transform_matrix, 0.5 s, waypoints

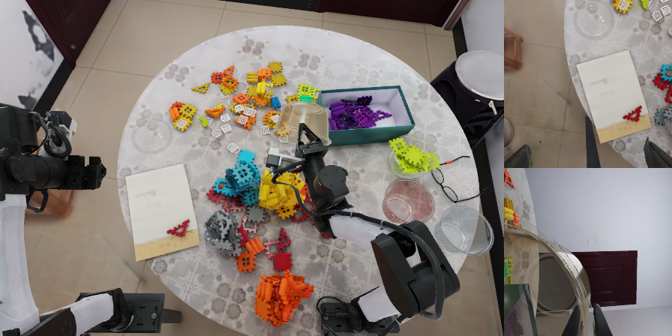R 437 -153 244, 97 22 10, -11 0 99, 9. L 272 346 314, 45 -2 -89, -1 -100 2, 92. Camera -17 -10 927, 44 -2 -90, 1 -100 2
right matrix: -0.217 -0.106 0.970 0.437 0.976 0.003 0.219 -0.153 -0.026 0.994 0.103 0.244; gripper: 0.009
left matrix: 0.892 -0.007 0.452 0.272 0.002 -1.000 -0.020 0.346 0.452 0.019 -0.892 0.314; gripper: 0.092

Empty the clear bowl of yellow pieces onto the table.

right matrix: -0.183 -0.125 0.975 0.436 0.983 0.010 0.186 -0.164 -0.032 0.992 0.121 0.252; gripper: 0.000
left matrix: 0.891 -0.008 0.454 0.272 0.001 -1.000 -0.020 0.346 0.454 0.019 -0.891 0.314
